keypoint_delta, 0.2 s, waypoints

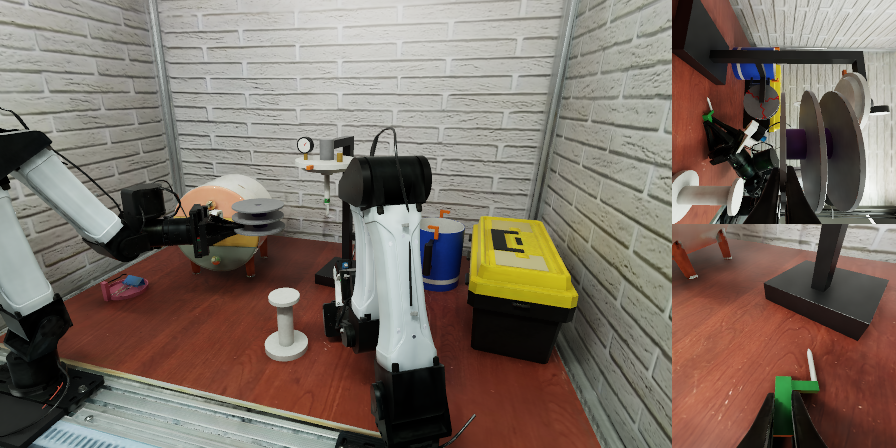R 10 447 704, -19 41 89, 98 -1 22, 13. L -212 261 735, 98 1 20, 0 -100 1, 4. Camera 462, 0 32 95, 100 0 0

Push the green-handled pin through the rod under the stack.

R499479495521502503495498498 L500500500500505500500496500
